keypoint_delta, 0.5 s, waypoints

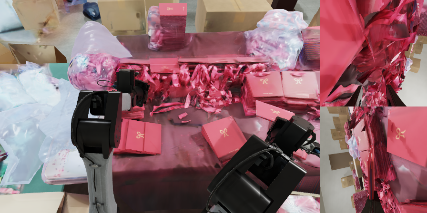R 412 597 433, 47 39 79, -21 92 -33, 2. L -61 659 664, 36 54 76, 22 -84 50, 36. Camera 749, 0 76 65, 100 0 0

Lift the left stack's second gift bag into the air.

R559512501517517481517508483 L499503499499499503497506498
